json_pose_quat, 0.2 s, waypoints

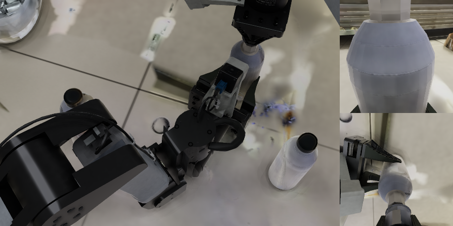R 394 -121 177, 5 1 -100, 97 -24 5, 26. L 389 -118 55, 86 -52 -4, -52 -86 -1, 53. Camera -4 -2 751, 42 1 -91, 1 -100 0
{"right": {"position": [0.394, -0.121, 0.177], "rotation": [0.011, 0.788, 0.615, 0.023], "gripper": 0.026}, "left": {"position": [0.389, -0.118, 0.055], "rotation": [0.184, 0.694, -0.195, 0.668], "gripper": 0.053}}

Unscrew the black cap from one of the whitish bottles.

{"right": {"position": [0.395, -0.119, 0.182], "rotation": [0.010, 0.787, 0.616, 0.028], "gripper": 0.000}, "left": {"position": [0.389, -0.117, 0.055], "rotation": [0.184, 0.696, -0.196, 0.666], "gripper": 0.013}}
